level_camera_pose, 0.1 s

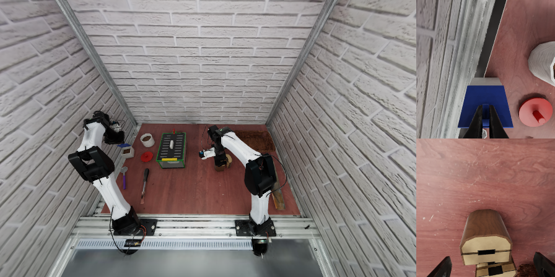R 70 701 401, -2 100 4, -15 -4 99, 94. L -572 693 516, -7 97 24, 96 0 27, 9. Camera 810, 1 78 62, 100 -1 0
R517675350498600504485496599094 L357673379493597524596500527009

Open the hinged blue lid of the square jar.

R517675350498600504485495599095 L359673376495598520596500526003
